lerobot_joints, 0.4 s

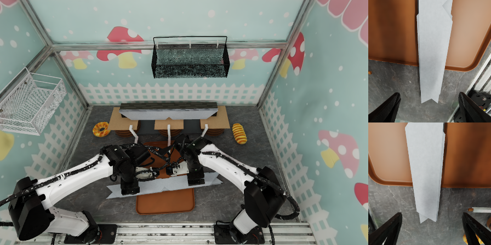R joints 41 89 70 -65 4 -57, 222 -119 112, 9 0 -100, 99 14 9, 87. L joints -46 82 63 -68 -5 37, 183 140 113, 9 3 -100, -98 -15 -10, 86. Camera -119 -75 894, 63 0 -78, 0 -100 0
{"right_j1.pos": 41.4, "right_j2.pos": 89.5, "right_j3.pos": 69.8, "right_j4.pos": -65.3, "right_j5.pos": 3.6, "right_j6.pos": -56.7, "right_grip.pos": 93, "left_j1.pos": -45.9, "left_j2.pos": 82.1, "left_j3.pos": 63.0, "left_j4.pos": -67.9, "left_j5.pos": -4.9, "left_j6.pos": 37.1, "left_grip.pos": 93}

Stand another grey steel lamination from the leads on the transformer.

{"right_j1.pos": 41.3, "right_j2.pos": 91.9, "right_j3.pos": 67.3, "right_j4.pos": -61.9, "right_j5.pos": 2.6, "right_j6.pos": -56.6, "right_grip.pos": 84, "left_j1.pos": -44.0, "left_j2.pos": 83.3, "left_j3.pos": 58.8, "left_j4.pos": -63.6, "left_j5.pos": -2.9, "left_j6.pos": 39.1, "left_grip.pos": 84}
